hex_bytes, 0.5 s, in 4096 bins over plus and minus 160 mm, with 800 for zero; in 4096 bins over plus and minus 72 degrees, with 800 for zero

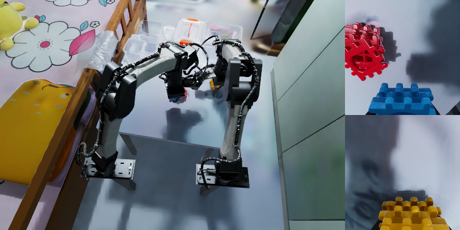R 219 804 591, 0 100 0, -13 0 99, 49. L 10 735 477, 0 100 -1, 21 -1 -98, 49. Camera 828, 0 89 46, 100 0 0

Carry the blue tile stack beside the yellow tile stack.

8008008008008008009929079669518077F691E9A9
